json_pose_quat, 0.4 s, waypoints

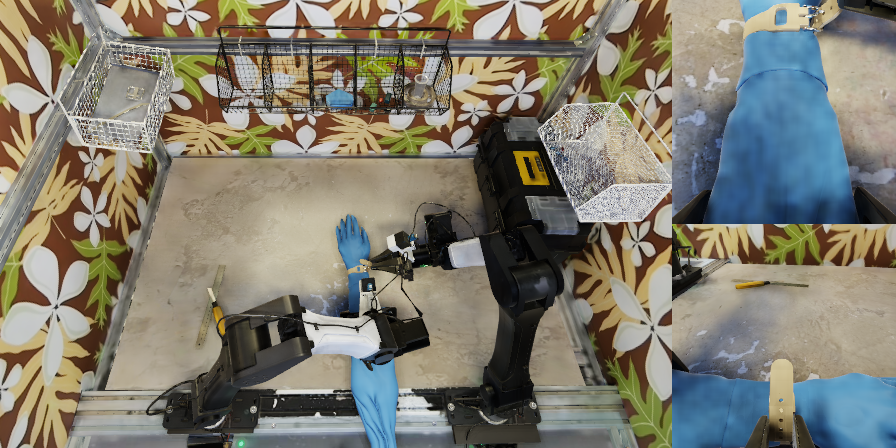R 325 -65 70, -8 98 -21, 100 8 0, 13. L 210 -36 31, 68 7 -73, 9 -100 -2, 83. Camera -118 50 943, 54 -2 -84, -1 -100 1
{"right": {"position": [0.325, -0.065, 0.070], "rotation": [0.463, -0.528, -0.570, -0.427], "gripper": 0.013}, "left": {"position": [0.210, -0.036, 0.031], "rotation": [0.024, -0.930, -0.040, -0.364], "gripper": 0.083}}

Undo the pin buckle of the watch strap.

{"right": {"position": [0.325, -0.063, 0.067], "rotation": [0.475, -0.518, -0.568, -0.427], "gripper": 0.009}, "left": {"position": [0.211, -0.033, 0.030], "rotation": [0.028, -0.931, -0.042, -0.361], "gripper": 0.043}}
